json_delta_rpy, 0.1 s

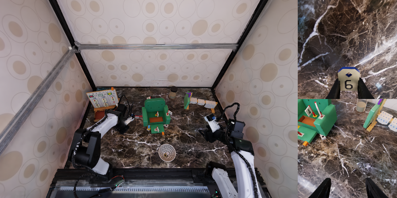R 222 -281 178, 66 34 -67, 47 -88 1, 55. L 277 237 55, 13 -3 -99, -67 -74 -6, 29. Camera -123 63 884, 64 -1 -77, -1 -100 1

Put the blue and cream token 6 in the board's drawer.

{"right": {"grip": 0.58}, "left": {"position": {"x": 16.7, "y": 17.4, "z": 1.3}, "rotation": {"roll": 1.8, "pitch": -0.9, "yaw": -4.3}, "grip": 0.00}}
